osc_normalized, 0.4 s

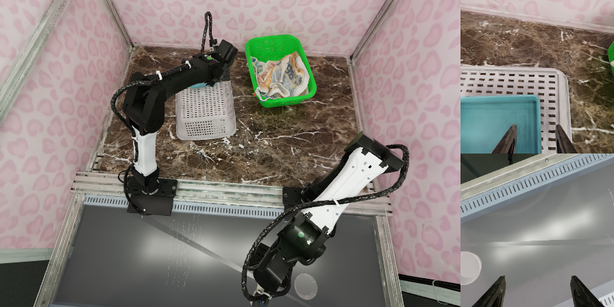R -257 -113 149, -42 19 -89, 39 92 1, 68. L 459 93 145, 65 14 -74, 20 -98 -1, 40. Camera -191 -17 862, 38 3 -92, 7 -100 0

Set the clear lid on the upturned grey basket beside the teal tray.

[-0.154, -0.575, -0.144, 0.007, 0.013, 0.631, -0.81, -0.011, 0.240, 0.426, 0.013, 0.044, -0.014, 0.05]
